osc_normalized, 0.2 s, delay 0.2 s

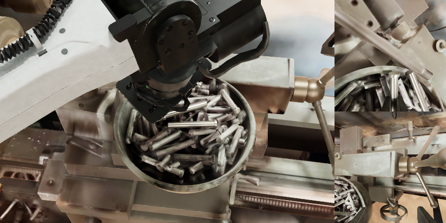R 282 -261 297, 45 31 -84, -12 -91 -40, 56. L 281 -23 235, 47 7 -88, 63 -72 28, 7. Camera -65 -38 683, 56 1 -83, 0 -100 -2

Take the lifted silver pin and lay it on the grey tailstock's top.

[0.018, 0.185, 0.004, 0.140, -0.002, -0.057, -0.20, -0.004, -0.007, 0.043, -0.116, -0.012, -0.203, 0.99]
